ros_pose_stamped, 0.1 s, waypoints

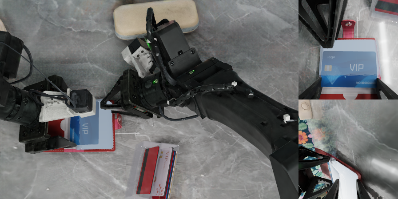R 415 58 24, -1 79 -61, -6 -61 -79, 29. L 385 138 31, -1 -56 -83, -100 3 -1, 85. Camera 156 1 752, 34 -2 -94, -6 -100 0
right_pose: {position: {x: 0.4153, y: 0.0579, z: 0.0243}, orientation: {x: -0.897, y: 0.023, z: 0.018, w: 0.442}}
right_gripper: {position: 0.0289}
left_pose: {position: {x: 0.3849, y: 0.1381, z: 0.0308}, orientation: {x: 0.663, y: -0.688, z: 0.209, w: 0.208}}
left_gripper: {position: 0.0847}

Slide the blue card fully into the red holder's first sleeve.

right_pose: {position: {x: 0.4182, y: 0.0562, z: 0.0490}, orientation: {x: -0.886, y: 0.004, z: 0.010, w: 0.463}}
right_gripper: {position: 0.0319}
left_pose: {position: {x: 0.3850, y: 0.1400, z: 0.0250}, orientation: {x: 0.661, y: -0.683, z: 0.218, w: 0.221}}
left_gripper: {position: 0.0797}
